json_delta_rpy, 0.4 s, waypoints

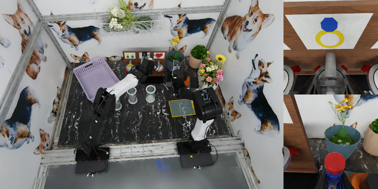R 491 -242 152, 96 -4 -29, -4 -100 1, 20. L 519 -45 188, 86 -8 -50, -10 -100 0, 47. Camera -197 1 977, 52 -1 -85, -6 -100 -2

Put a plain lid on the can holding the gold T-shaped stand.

{"right": {"position": {"x": -0.4, "y": 0.0, "z": -12.9}, "rotation": {"roll": 0.2, "pitch": 0.7, "yaw": 0.4}, "grip": 0.00}, "left": {"position": {"x": 0.5, "y": -0.7, "z": 0.9}, "rotation": {"roll": -0.2, "pitch": -0.3, "yaw": 0.0}, "grip": 0.52}}
